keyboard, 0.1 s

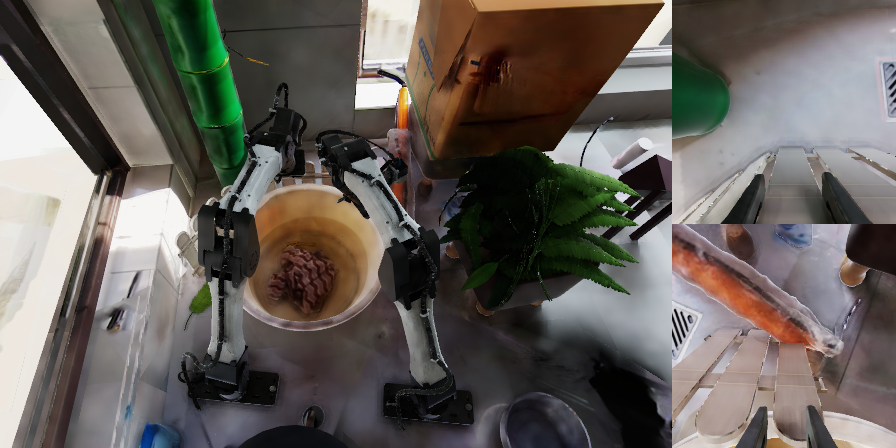R 113 775 555, 47 86 23, 48 -3 -88, 26. L -122 802 692, -2 87 50, 100 0 4, 38. Camera 961, 1 84 54, 100 -1 0

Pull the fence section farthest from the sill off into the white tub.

R> f1 w1 j2 z27 L> x13
